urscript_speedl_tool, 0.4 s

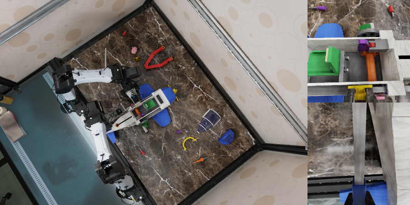R -273 1256 77, -1 100 -1, 52 0 -85, 13. L -100 1220 195, 36 69 -63, -87 -1 -49, 14. Camera 1346, 0 99 15, 100 0 0

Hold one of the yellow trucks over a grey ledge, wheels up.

speedl(in_tool([0.000, 0.000, 0.000, 0.00, 0.00, 0.00]), a=5) # right
rq_move(231) # right
speedl(in_tool([-0.001, -0.026, -0.001, 0.00, 0.00, 0.00]), a=5) # left
rq_move(255) # left
